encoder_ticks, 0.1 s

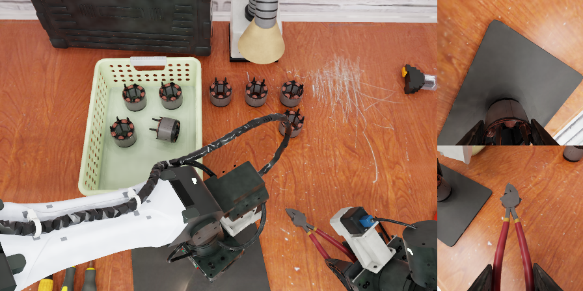R joints 21 23 16 -41 -12 -10, 154 -195 81, 50 47 -72, 65 -76 -4, 41. L joints -58 104 67 -47 6 -9, 164 7 42, -4 -14 -99, -76 -64 12, 50. Camera 1 10 732, 48 -2 -88, -1 -100 2
2284,2305,2233,1578,1916,1933,41,1384,3227,2813,1510,2112,1948,50

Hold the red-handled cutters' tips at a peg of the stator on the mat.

2189,2326,2269,1582,1801,1788,35,1383,3255,2813,1538,2100,1944,70
